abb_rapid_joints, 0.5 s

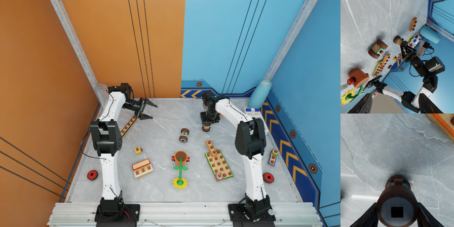R joints 18 130 114 -63 4 10, 470 -167 73, 22 -2 -98, 12 -99 4, 51. L joints -1 130 125 -80 59 -39, 452 156 198, 4 -86 -51, 56 -40 72, 65. Camera -135 58 871, 65 1 -76, 0 -100 -1
T_ROB_R: MoveAbsJ [17.9,130.4,114.2,-62.5,4.4,10.3], vmax, fine, tool0;
T_ROB_R: g_MoveTo 51.1;
T_ROB_L: MoveAbsJ [-0.9,130.3,125.5,-80.2,59.4,-38.9], vmax, fine, tool0;
T_ROB_L: g_MoveTo 65.4;

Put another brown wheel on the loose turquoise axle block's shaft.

T_ROB_R: MoveAbsJ [16.7,127.7,104.2,-57.4,0.9,10.0], vmax, fine, tool0;
T_ROB_R: g_MoveTo 10.3;
T_ROB_L: g_MoveTo 65.8;
